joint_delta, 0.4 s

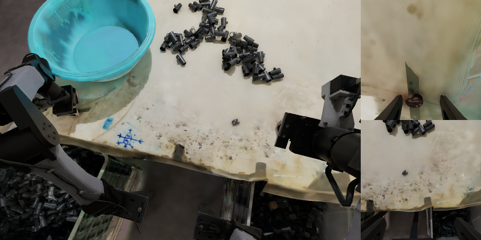R joints -13 76 98 -84 -5 -11, 275 -234 303, 47 -1 -88, -1 -100 1, 92. L joints 44 118 84 -54 1 -72, 278 460 14, 1 2 -100, 90 44 2, 51. Camera 103 -8 700, 32 8 -94, 25 -97 0

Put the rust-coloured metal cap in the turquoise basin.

L504484472500503504499
